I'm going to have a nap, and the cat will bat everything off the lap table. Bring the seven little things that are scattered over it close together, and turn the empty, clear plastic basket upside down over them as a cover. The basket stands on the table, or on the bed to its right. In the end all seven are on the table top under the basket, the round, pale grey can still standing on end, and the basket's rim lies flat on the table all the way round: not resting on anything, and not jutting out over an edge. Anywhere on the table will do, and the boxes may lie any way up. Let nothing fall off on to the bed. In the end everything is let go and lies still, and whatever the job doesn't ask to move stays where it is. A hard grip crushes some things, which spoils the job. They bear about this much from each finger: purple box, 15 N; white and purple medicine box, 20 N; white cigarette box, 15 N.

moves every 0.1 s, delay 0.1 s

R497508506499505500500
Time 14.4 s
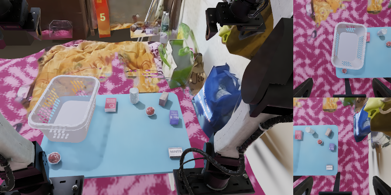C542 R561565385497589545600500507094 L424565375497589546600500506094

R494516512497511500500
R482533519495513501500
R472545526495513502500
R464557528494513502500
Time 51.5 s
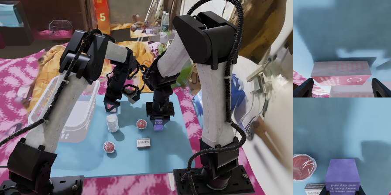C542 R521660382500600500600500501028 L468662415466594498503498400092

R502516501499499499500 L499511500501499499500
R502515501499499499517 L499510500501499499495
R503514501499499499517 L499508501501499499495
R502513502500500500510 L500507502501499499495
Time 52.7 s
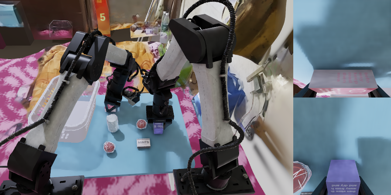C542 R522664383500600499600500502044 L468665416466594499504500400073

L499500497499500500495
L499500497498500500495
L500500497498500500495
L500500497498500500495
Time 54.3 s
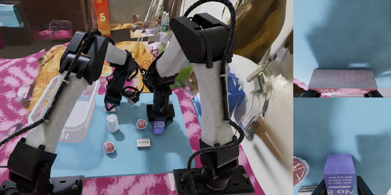C542 R523658384503600493600497499044 L468665416466594499504500400062

R512442555500522499508 L500500498
R515458564499524499500 L500500498
R517477563497524499500 L500500498
R515499552495522499500 L501491495497500500500
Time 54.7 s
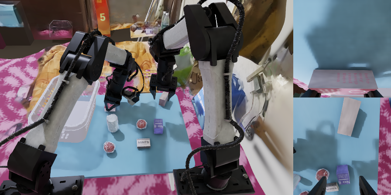C542 R526642411499600502597501478051 L468665416466594499504500400063

R512510545496520499500 L501483493496499501500
R507516528497515499500 L502470490496499501500
R503518515498510500500 L504457494
R501512502497506500500 L509443497504498499500
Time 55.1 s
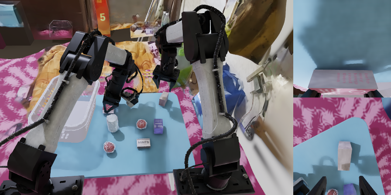C542 R530648424500600500593500464051 L466664409463592489506490401063

R499504501499504500500 L514429498508498498500
R498498504500504500500 L520425490510497497500
R498495504501503500500 L525431481509497497500
R498495504501503500500 L526444470507497497500
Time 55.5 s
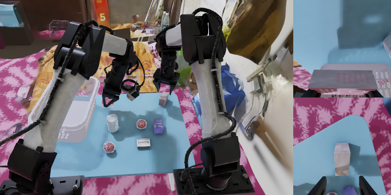C542 R530650424500600499593499463051 L469646405464593491508493401063

R498496502500503500500 L527453465507497497500
R498497501 L527461461507496497500
R499498500 L529465462509496496500
R500500497 L531472462510495495500
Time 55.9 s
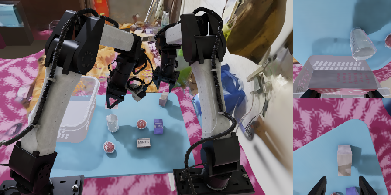C542 R529649425500600500592500460051 L475637389463593490510493401063

R500501496 L532479461510495495500
R500501498 L534489463510495494500
L536498466511495492500
L536511473512496491500
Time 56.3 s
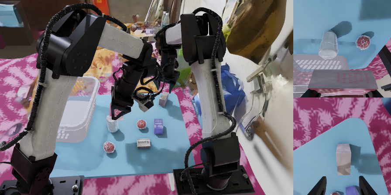C542 R530649424500600499592499460051 L481636371462592489512493401063

L535521480512497490500
L529528496512499491500
L524532508511500491500
L520531516510500491500
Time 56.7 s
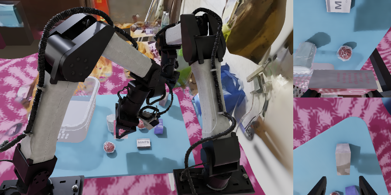C542 R530649424500600498592499460051 L485645361463592492512496401063

L516532515508501493500
L512527511506501496500
L510520510505501497500
L511512511505501496500
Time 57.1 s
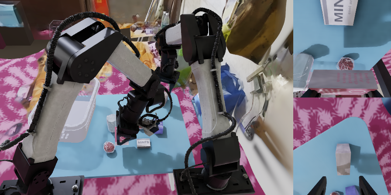C542 R530649424500600498592499460051 L485652361462592491512495401063

L512506511506501496500
L512504512506501495500
L512503512506501496500
L512503511506501496500
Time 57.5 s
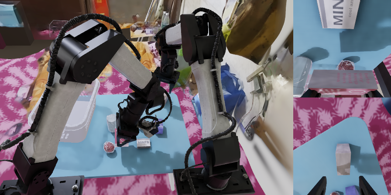C542 R530649424500600498592499460051 L485653361462592491512495401063

L512502511506501496500
L511502510505501496500
L508501508504501497500
L506500506503500498500
